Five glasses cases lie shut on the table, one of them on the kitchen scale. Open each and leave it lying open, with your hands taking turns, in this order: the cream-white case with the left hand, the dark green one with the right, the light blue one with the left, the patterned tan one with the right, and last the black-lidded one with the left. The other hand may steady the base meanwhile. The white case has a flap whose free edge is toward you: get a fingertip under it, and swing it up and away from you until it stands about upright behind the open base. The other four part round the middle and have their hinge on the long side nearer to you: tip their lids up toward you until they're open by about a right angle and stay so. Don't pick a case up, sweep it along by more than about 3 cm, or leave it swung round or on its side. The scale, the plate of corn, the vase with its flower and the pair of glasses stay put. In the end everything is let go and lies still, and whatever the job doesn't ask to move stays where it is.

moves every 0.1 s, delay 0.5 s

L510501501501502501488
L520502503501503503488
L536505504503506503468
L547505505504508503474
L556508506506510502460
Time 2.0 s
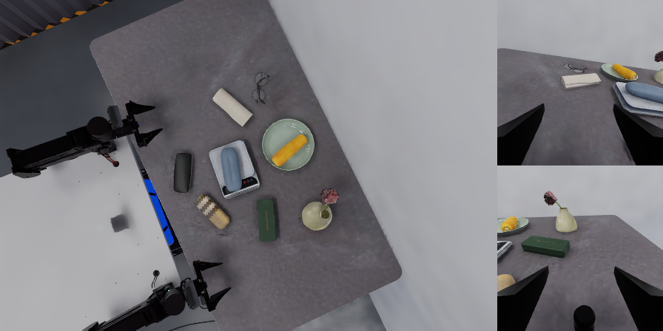C586 R481759171592523531532502405088 L420757309592520533536484408086

L561512507507512501467
L561519506506512503460
L560522506506512504473
L555521505505511505489
L550521503504510506500
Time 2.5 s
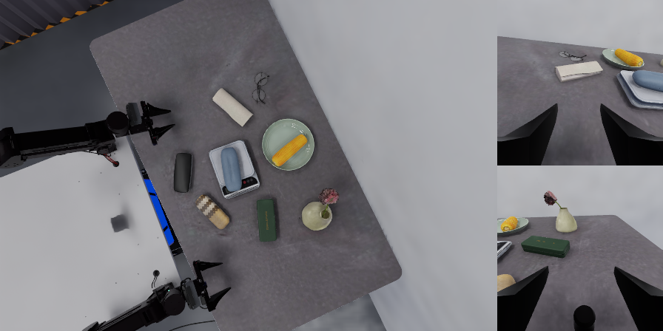C586 R481759171592523531532502405088 L439767312591534524529490405035

L538516501503508505500
L526514500502507506500
L513509498501504504500
L504506497500503502500
L500505497
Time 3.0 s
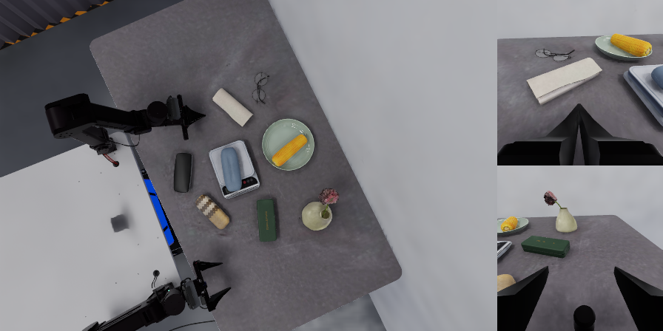C586 R481759171592523531532502405088 L463776316591539513516498401000

L500504497
L500504498
L500504498
L500503498
hold
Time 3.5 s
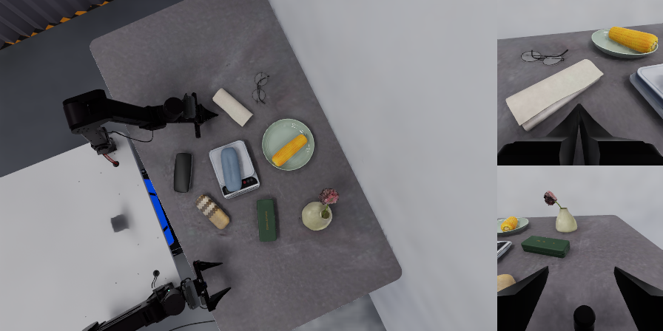C586 R481759171592523531532502405088 L470778317590542509511500401000

hold
hold
hold
L515509495
L530518490500502500500
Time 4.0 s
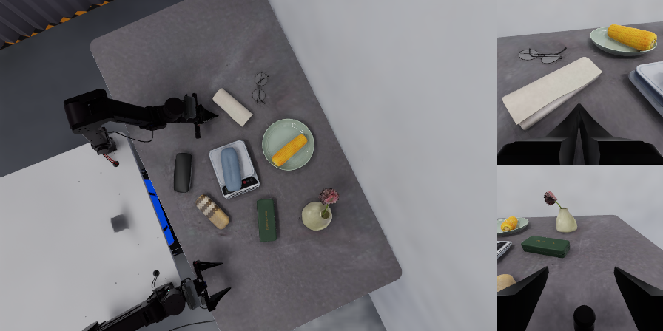C586 R481759171592523531532502405088 L470780316590543509510500400000

L532517490
L528510493
L519504502
L511502508
L505502510
L503502508
L501503504
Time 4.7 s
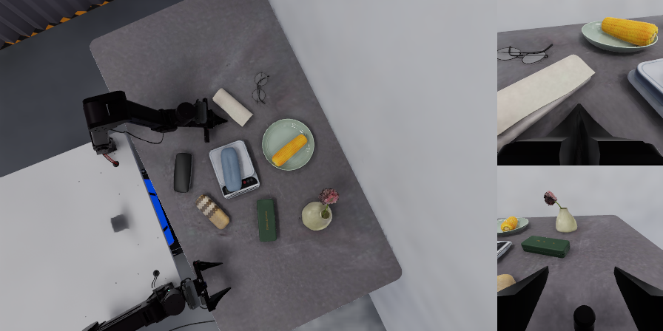C586 R481759171592523531532502405088 L481786312590544505506500400000

L500502502
L499502502
L499502502
L499502502
L499501502
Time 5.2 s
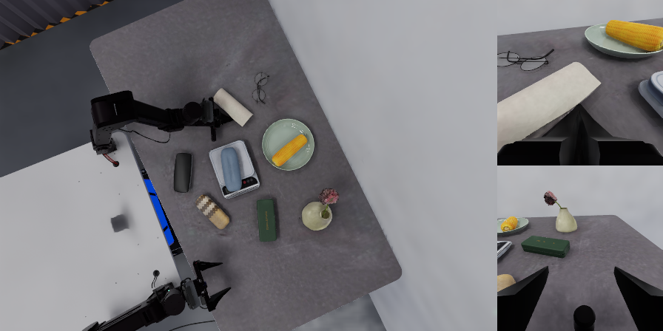C586 R481759171592523531532502405088 L485786314590543507507500400000

hold
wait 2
L500498500
L500495500
L502490502
L504485504
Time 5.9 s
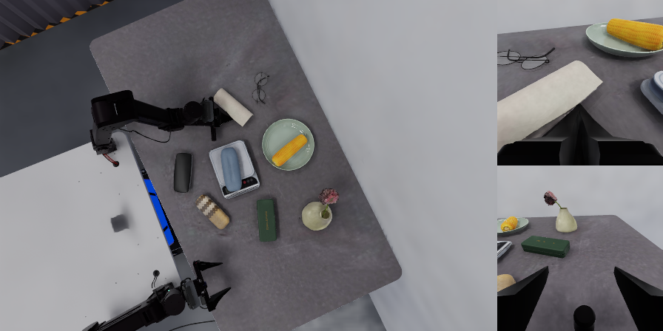C586 R481759171592523531532502405088 L484786314590544507508500400000

L507482508
L509480510
L512481514
L513483516
L516487519
L518491521
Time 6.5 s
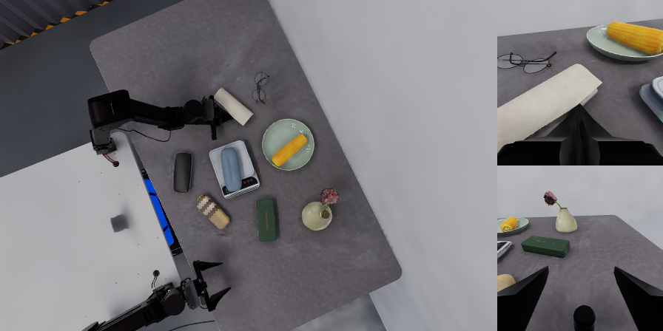C586 R481759171592523531532502405088 L486782316590544507508499400000

L519499521
L518506520
L514507515
L510506511
L508503509
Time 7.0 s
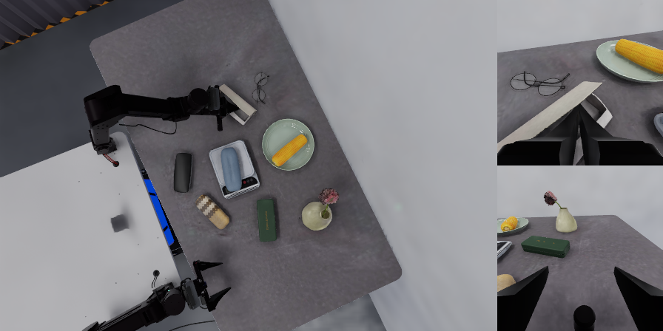C586 R481759171592523531532502405088 L494774326590543508509499400000

L508502508
L505501505
L502501501
hold
hold
